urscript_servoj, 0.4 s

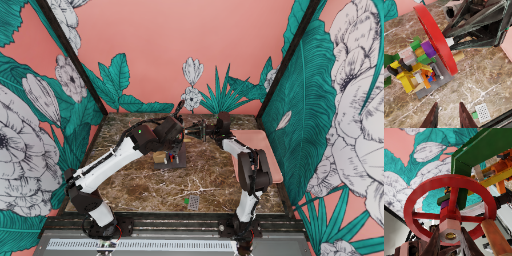R joints 14 108 70 37 -83 117, 377 -45 267, -11 99 1, -47 -5 -88, 24. L joints -53 98 111 -70 -16 -23, 286 5 289, 52 -25 -82, -43 -90 1, 28. Camera -122 -60 910, 63 -1 -78, 1 -100 2
servoj([0.2367, 1.8779, 1.2282, 0.6387, -1.4482, 2.0502]) # right
rq_move(187) # right
servoj([-0.9244, 1.7144, 1.9333, -1.2228, -0.2715, -0.3959]) # left
rq_move(178) # left

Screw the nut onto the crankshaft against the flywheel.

servoj([0.2360, 1.8832, 1.2308, 0.6382, -1.4469, 2.0430]) # right
rq_move(152) # right
rq_move(179) # left
